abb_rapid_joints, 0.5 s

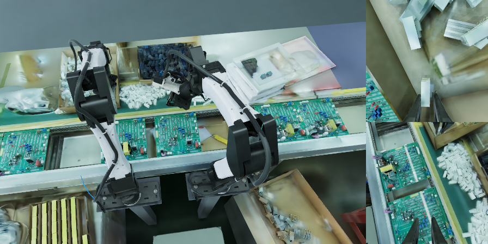R joints 12 76 62 -53 -32 -51, 268 -11 423, 21 60 -78, 94 -34 -1, 14. L joints 8 122 96 -64 -5 -63, 405 235 302, 1 11 -99, 95 -31 -2, 15. Camera -202 3 1106, 49 -7 -87, -12 -99 1
T_ROB_R: MoveAbsJ [11.5,76.4,61.8,-52.9,-32.5,-51.3], vmax, fine, tool0;
T_ROB_R: g_MoveTo 14.2;
T_ROB_L: MoveAbsJ [7.8,121.8,96.5,-63.5,-5.5,-63.3], vmax, fine, tool0;
T_ROB_L: g_MoveTo 14.8;

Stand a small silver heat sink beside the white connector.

T_ROB_R: g_MoveTo 13.7;
T_ROB_L: MoveAbsJ [7.2,108.2,93.2,-63.9,-7.8,-53.8], vmax, fine, tool0;
T_ROB_L: g_MoveTo 0.0;
